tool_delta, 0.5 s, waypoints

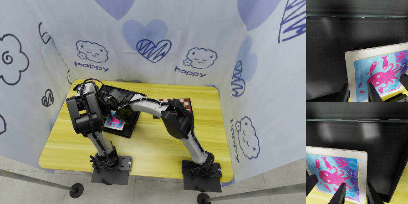R -157 829 422, -27 96 7, 92 28 -27, 30. L -246 831 443, 28 96 -8, 92 -29 -25, 27. Camera 889, 2 83 55, 100 -2 0

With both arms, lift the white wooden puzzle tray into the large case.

R510500526504502504499 L509503527495498504501
